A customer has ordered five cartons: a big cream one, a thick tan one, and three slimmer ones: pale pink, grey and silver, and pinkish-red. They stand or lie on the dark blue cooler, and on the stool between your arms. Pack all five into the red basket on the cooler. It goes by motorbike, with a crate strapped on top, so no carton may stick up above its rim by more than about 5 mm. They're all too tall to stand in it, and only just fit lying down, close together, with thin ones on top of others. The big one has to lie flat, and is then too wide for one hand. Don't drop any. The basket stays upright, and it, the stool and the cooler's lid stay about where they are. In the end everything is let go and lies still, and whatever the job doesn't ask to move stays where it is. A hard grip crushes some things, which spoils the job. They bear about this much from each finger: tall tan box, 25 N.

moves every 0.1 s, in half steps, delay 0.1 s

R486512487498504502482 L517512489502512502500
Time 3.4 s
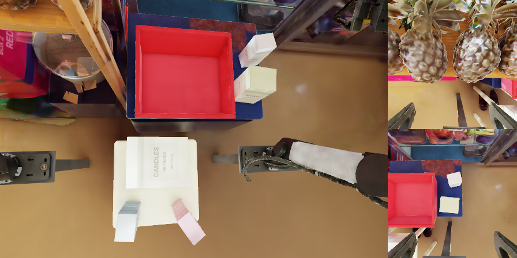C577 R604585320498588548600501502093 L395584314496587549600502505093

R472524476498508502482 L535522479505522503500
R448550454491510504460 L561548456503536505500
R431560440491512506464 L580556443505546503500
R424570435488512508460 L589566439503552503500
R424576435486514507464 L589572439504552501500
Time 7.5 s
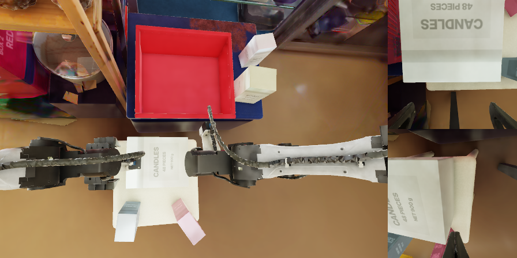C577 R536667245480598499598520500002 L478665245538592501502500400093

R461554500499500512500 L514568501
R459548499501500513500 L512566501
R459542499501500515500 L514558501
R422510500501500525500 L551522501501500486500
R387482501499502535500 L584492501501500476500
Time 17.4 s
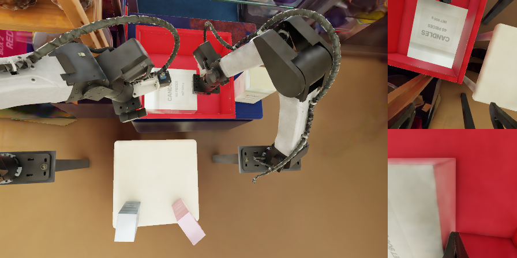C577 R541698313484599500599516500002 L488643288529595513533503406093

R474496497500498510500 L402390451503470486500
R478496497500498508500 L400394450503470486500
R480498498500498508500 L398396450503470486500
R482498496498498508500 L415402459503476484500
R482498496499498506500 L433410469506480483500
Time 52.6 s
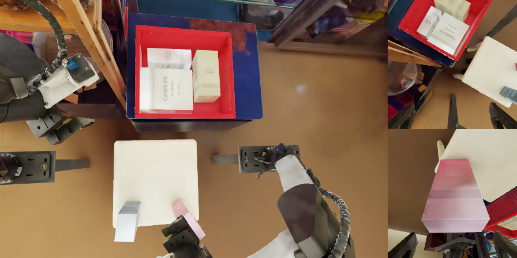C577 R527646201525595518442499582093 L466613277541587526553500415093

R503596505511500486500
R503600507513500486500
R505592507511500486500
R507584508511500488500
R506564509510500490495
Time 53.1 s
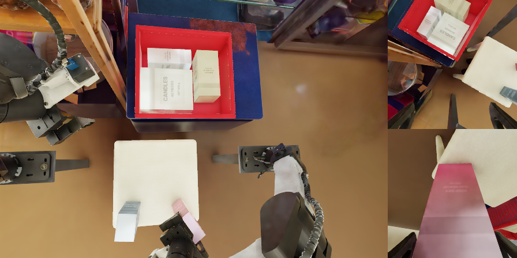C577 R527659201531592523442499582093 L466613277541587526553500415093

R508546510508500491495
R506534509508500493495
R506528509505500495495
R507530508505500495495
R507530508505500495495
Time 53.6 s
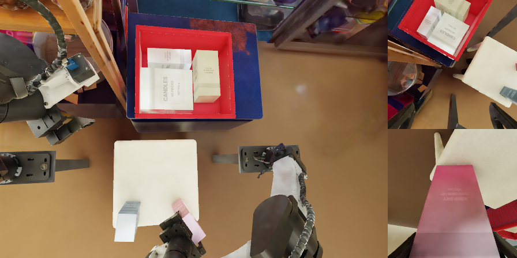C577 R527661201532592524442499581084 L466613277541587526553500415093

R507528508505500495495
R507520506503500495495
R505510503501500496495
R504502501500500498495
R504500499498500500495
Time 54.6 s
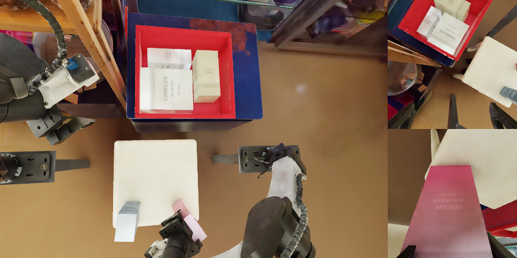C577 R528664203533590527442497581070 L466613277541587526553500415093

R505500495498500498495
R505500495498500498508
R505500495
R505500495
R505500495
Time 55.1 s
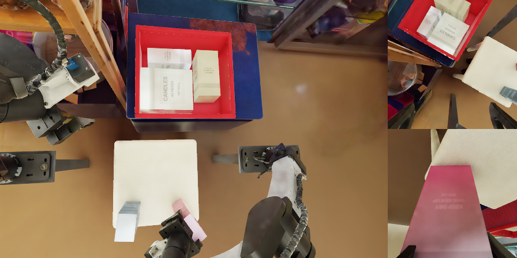C577 R528664203534590527442497581070 L466613277541587526553500415093

R503500495
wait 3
R488466499496500509500
R478434497492500517500
R466418525483506539500
R455402556476510564500
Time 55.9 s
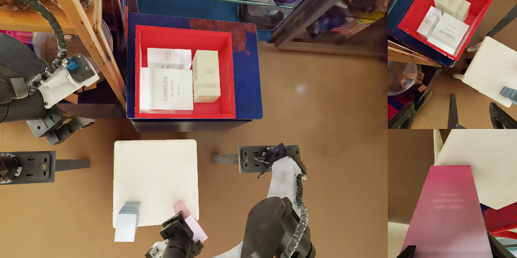C577 R528663201533592524442499582070 L466613277541587526553500415093

R452406598473512578500
R441426624474514582500
R432458635479512581500
R434474635481508578500
R433476631483504578500
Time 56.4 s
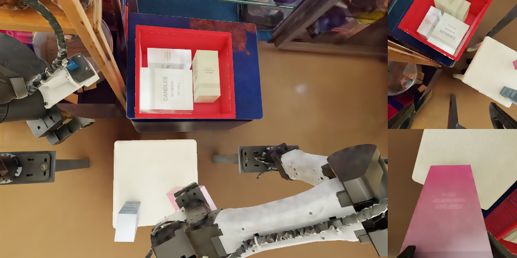C577 R530654225501600505454496589070 L466613277541587526553500415093

R427468630482502582500
R423464629482502586500
R423460629484500586500
R423456629486498587500
R421452630489498590500
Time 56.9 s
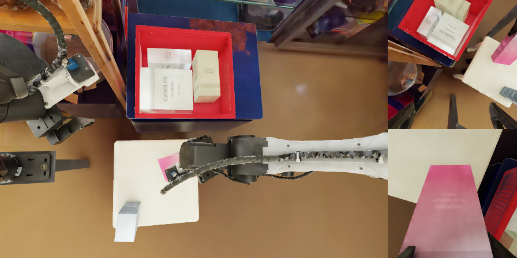C577 R530657253468595493467496594070 L466613277541587526553500415093

R424450637493500591500
R427446642497500591500
R432452647502500588500
R439458651504502585500
R447464650506502579500
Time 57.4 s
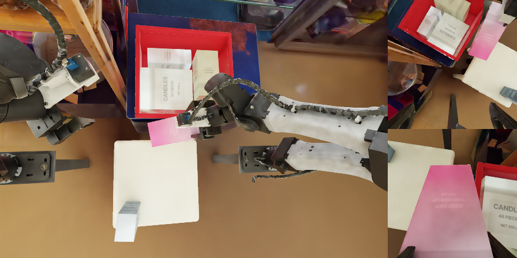C577 R526661279436576488483501599070 L466613277541587526553500415093

R453466654508504577500
R452470657511506572500
R455472662516508569500
R465482646517508557500
R477492626513508546500
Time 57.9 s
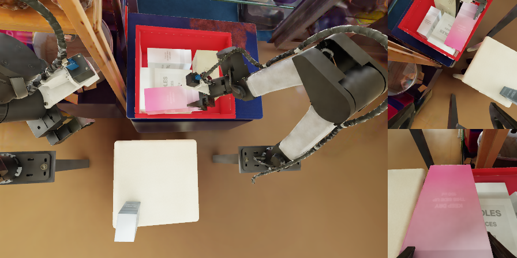C577 R524671304417554491495509599070 L466613277541587526553500415093

R482476586515504534500
R482460555517500528500
R485446534518498522500
R485448532516498520500
R487452530517500518500
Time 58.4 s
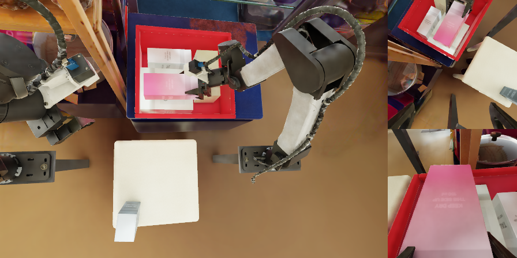C577 R523674311412548493497509600070 L466613277541587526553500415093

R487454530517500516500
R488458528516500514500
R493464525514500511500
R495470522510500508500
R497480514509500506500
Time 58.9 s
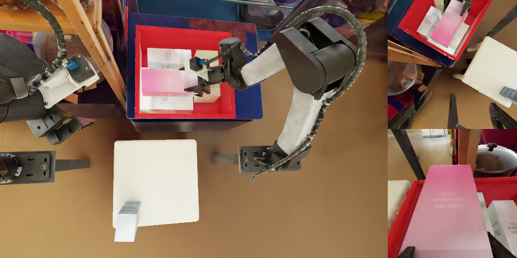C577 R522670314410543494496505600070 L466613277541587526553500415093

R499490506
hold
R500504498
R502504498
R502504498
R502504498
R500504498
R500504498
R500504498
R500504498
R502504498
R502504498
R500504498
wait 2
R503522503502500500500
R505542507506500501500
R507564508506500501500
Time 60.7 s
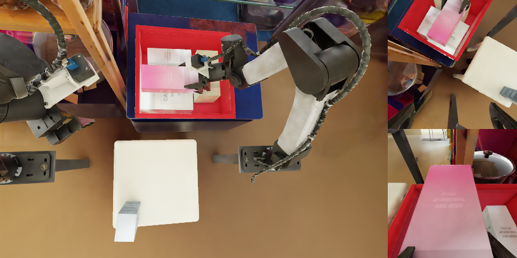C577 R521669315409541496496501600070 L466613277541587526553500415093

R507580508
R505572507
R500558508505500503500
R501542506505500503500
R501534504
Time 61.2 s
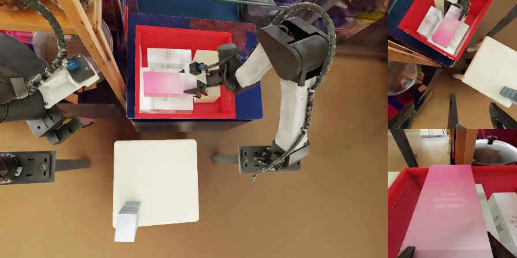C577 R522682315409542495496502600070 L466613277541587526553500415093

R502526502502500502500
R502522502
R502518500500498500517
R502516498500498500517
R505518495498500500510
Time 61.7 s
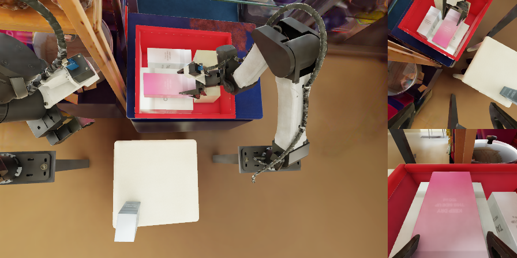C577 R522683316409540496495500600082 L466613277541587526553500415093

R508522491
R508524491495502495500
R508528490493502494500
R508526490493502494500
R508522491495502495500
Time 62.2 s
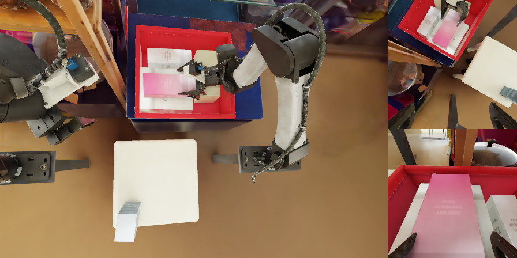C577 R522684316408540495495500600086 L466613277541587526553500415093

R505512497
R504506501
R502506500
R502506500
R502506500
R502504498
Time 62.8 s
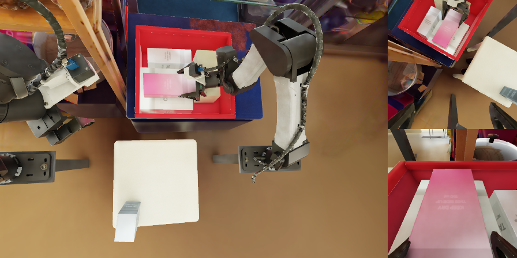C577 R522685316409541495495501600086 L466613277541587526553500415093

hold
hold
hold
hold
R500468502
R499436504498502500500
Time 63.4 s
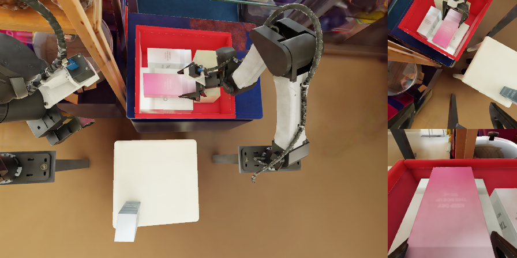C577 R523686315409542495495502600086 L466613277541587526553500415093

R493402496
R484372497503506503500
R473378466503510503500
R467394436500512502500
R458418409498512502507
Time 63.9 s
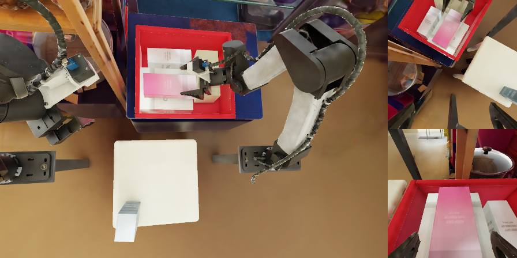C577 R522668308410543498498502600087 L466613277541587526553500415093

R456424411499516504507
R455428413501518504500
R453428414501520504500
R454432417503522507500
R455436415501524506500
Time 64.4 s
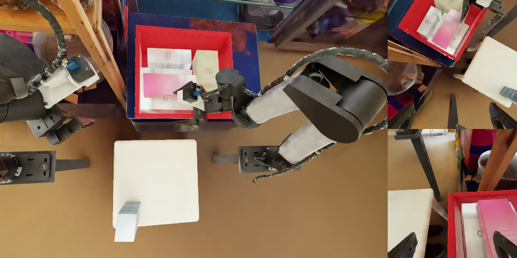C577 R515659283412547497500505600093 L466613277541587526553500415093

R459440414501526504500
R457438415503526507500
R459440416503526507500
R463448414499528506500
R466454409499528506500
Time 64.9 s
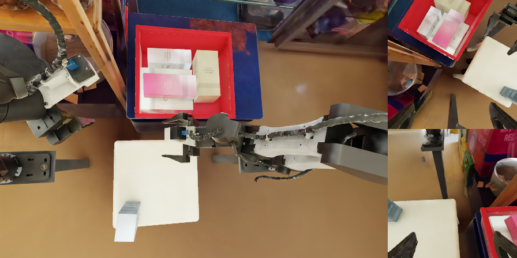C577 R508652260412548499501502600093 L466613277541587526553500415093

R460450408498526508500
R451446406499526512500
R447444403499526516500
R450458397497524514500
R453474394498522510500
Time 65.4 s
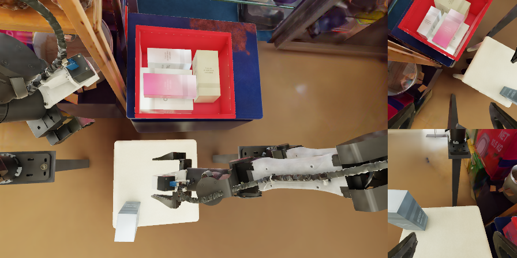C577 R500647230412547502502499600093 L466613277541587526553500415093

R455486392498520510500
R454490388498518510500
R457492395496514511500
R459490403494510511500
R471484443494510511500
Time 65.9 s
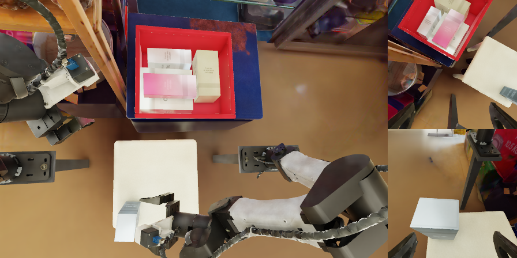C577 R492650206412547504503497600093 L466613277541587526553500415093

R481478475494510511500
R489474496494510511500
R490472498492508509500
R491474496492508509500
R489474494492506509500
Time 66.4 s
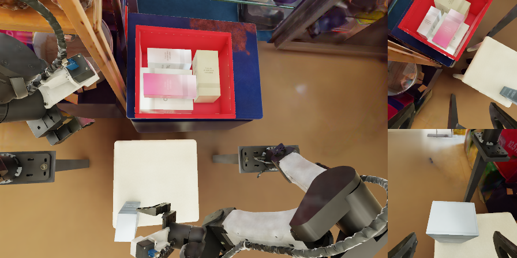C577 R491651203412547506505496600093 L466613277541587526553500415093

R489472494494506511500
R493478492494502509500
R495484495497502505500
R497486495
R497488497
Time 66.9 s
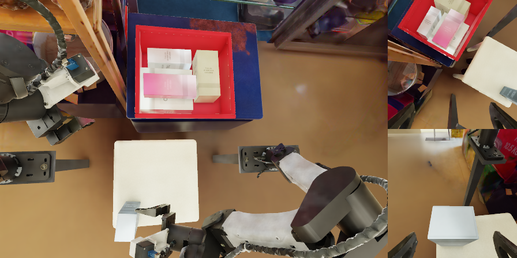C577 R490649203411545508508499600093 L466613277541587526553500415093

R498492498
R498494498
R498494498
R498494498
R498494498
R500494498
R500496498
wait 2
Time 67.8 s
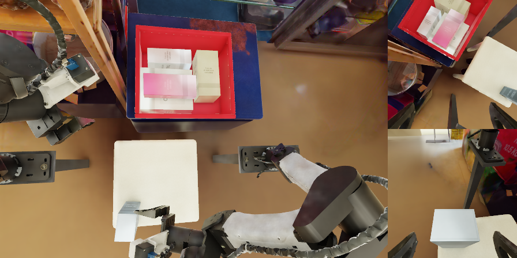C577 R490648202410544508508499600093 L466613277541587526553500415093

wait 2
R492512500497500505500
R484522499492500510500
R480548500492500509500
R479580504
R483596504
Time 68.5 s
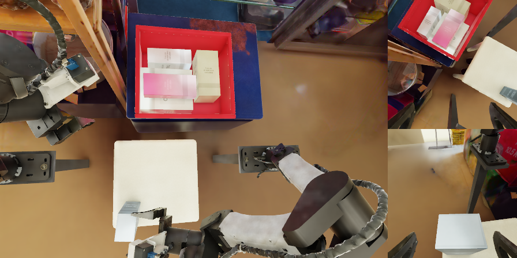C577 R488651201408540506508504600093 L466613277541587526553500415093

R480594506500498498500
R480578506500498498495
R485566505502498498495
R491546504503496497495
R497536505503496497495
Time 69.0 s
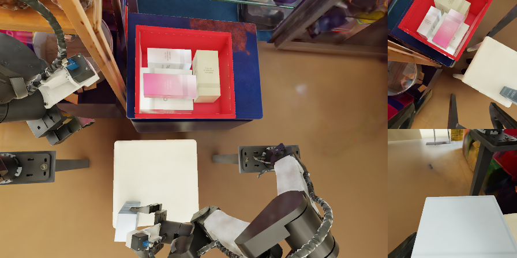C577 R485664201409540507509503600088 L466613277541587526553500415093

R500528508503498495495
R502528509503498495495
R502530509503498495495
R502530509503498495495
R504530509504498493495
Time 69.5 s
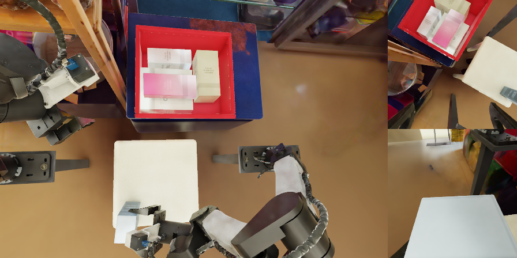C577 R484664201409540507509504600079 L466613277541587526553500415093

R505528507506496493495
R503518503503496495495
R504512499503496497495
R504508499500498498495
R502504498500498498495
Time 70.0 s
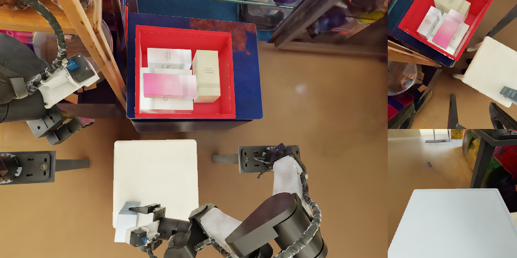C577 R485667203409542507509501600070 L466613277541587526553500415093

R502504498500500498495
R504504499500500498495
R504504499500500498495
R502504500500500498495
R502504502500500498495
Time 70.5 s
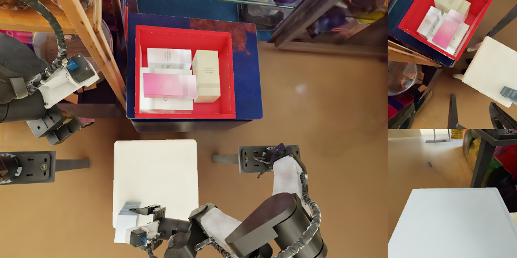C577 R485667202409542507509501600065 L466613277541587526553500415093

R502504502500500498495
R502502500500500500508
R502504500
hold
hold
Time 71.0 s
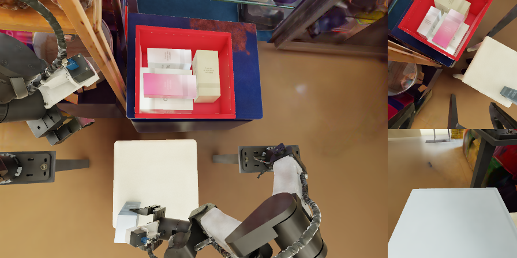C577 R485667202409542507508502600064 L466613277541587526553500415093

hold
hold
hold
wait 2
R507474508497504497500
R510446512493508494500
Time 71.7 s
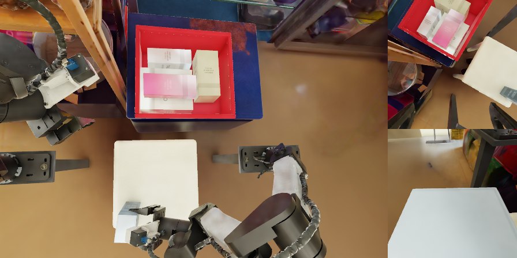C577 R485667203409541507509502600064 L466613277541587526553500415093

R517428536471528492500
R518410557452546496500
R513410581436562503500
R515426603431568506500
R522450625432572504500
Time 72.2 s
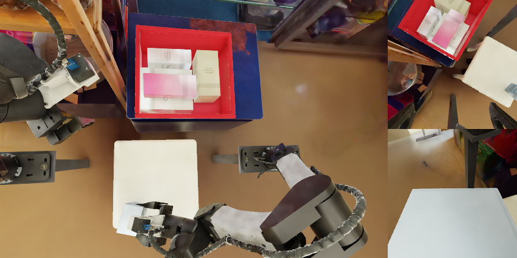C577 R489658212415551514530524592064 L466613277541587526553500415093

R527462633432570502500
R527466633432568504500
R526464628431566506500
R526468626433564506500
R527472622433560506500
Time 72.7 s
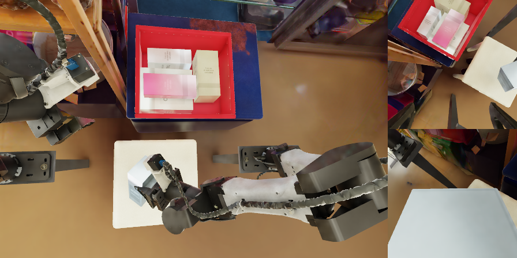C577 R496657240428564527566550556064 L466613277541587526553500415093

R527476620435558507500
R527478620437558507500
R528478618440556506500
R526480616440556506500
R524476616441556508500
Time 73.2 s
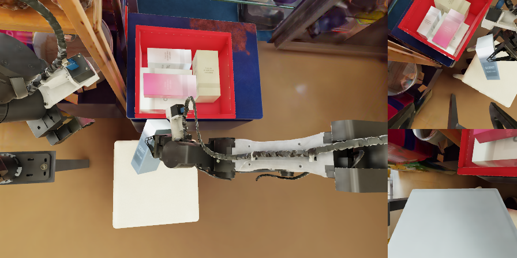C577 R505660268443578528581559502064 L466613277541587526553500415093

R514470616443556510500
R509468619445556511500
R511474619445556509500
R518488618444554504500
R526496616442554502500
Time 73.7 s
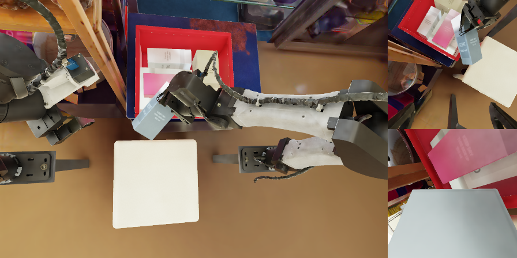C577 R510659295452586520569551449064 L466613277541587526553500415093

R526498616445554500500
R527498614445556500500
R527500612445556499500
R532504611443556498500
R533508611444556496500
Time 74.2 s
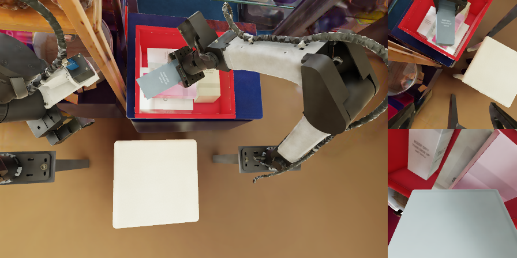C577 R516664323459591506542525413064 L466613277541587526553500415093

R534510609444556496500
R526508606458546497500
R519504602469538500500
R512492558480524500500
R506482520485514501500
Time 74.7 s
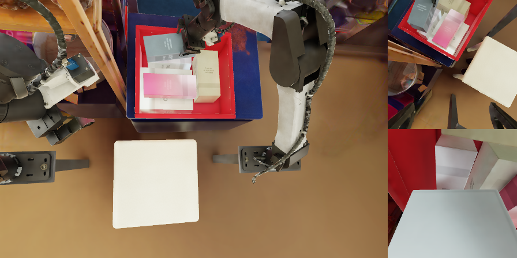C577 R521671349459591499514505401064 L466613277541587526553500415093

R504476491490506500500
R498474489494502501500
R497472497
R496472499
R494472501
